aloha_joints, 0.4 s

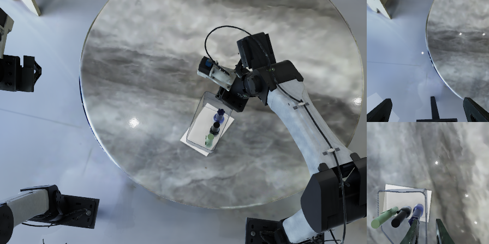R joints 24 101 82 -51 -19 -43, 341 -95 149, 15 43 -89, 94 -34 0, 24. L joints 13 76 99 -85 7 12, 272 349 326, 48 -2 -88, -2 -100 0, 92. Camera 9 -34 957, 29 3 -96, 12 -99 0
[0.222, 1.332, 1.731, -1.480, 0.123, 0.212, 1.00, 0.426, 1.761, 1.429, -0.895, -0.333, -0.744, 0.26]

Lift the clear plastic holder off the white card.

[0.222, 1.332, 1.731, -1.480, 0.123, 0.212, 1.00, 0.434, 1.766, 1.451, -0.883, -0.363, -0.746, 0.26]
